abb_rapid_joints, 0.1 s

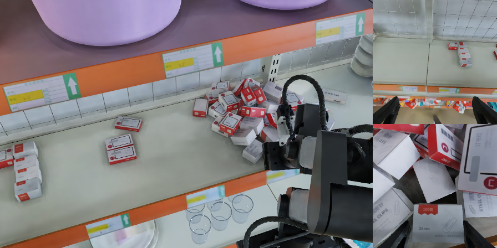R joints -30 58 9 -4 -10 -13, 214 -399 16, 60 -14 -79, -23 -97 0, 68. L joints -52 8 52 -89 -42 -37, 109 354 239, 85 0 -53, 2 -100 4, 93. Camera -244 3 737, 64 -22 -73, -33 -94 0
T_ROB_R: MoveAbsJ [-30.1,58.0,9.1,-4.4,-10.3,-13.4], vmax, fine, tool0;
T_ROB_R: g_MoveTo 68.2;
T_ROB_L: MoveAbsJ [-51.9,8.1,52.0,-89.4,-42.1,-36.7], vmax, fine, tool0;
T_ROB_L: g_MoveTo 93.2;

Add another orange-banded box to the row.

T_ROB_R: MoveAbsJ [-29.8,57.7,8.6,-3.2,-9.6,-12.4], vmax, fine, tool0;
T_ROB_R: g_MoveTo 68.5;
